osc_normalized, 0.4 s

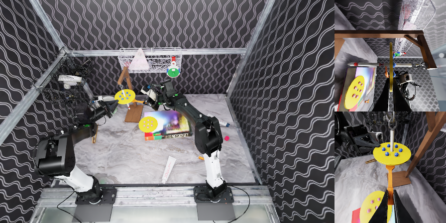R 450 61 241, 25 86 -44, 96 -28 1, 12. L 445 227 251, 71 -70 0, 1 1 100, 5. Camera -126 -70 867, 63 0 -78, -1 -100 -1

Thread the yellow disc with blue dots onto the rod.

[0.000, 0.002, 0.002, 0.001, 0.000, -0.002, 1.00, 0.000, 0.000, 0.000, 0.000, 0.000, 0.000, 1.00]
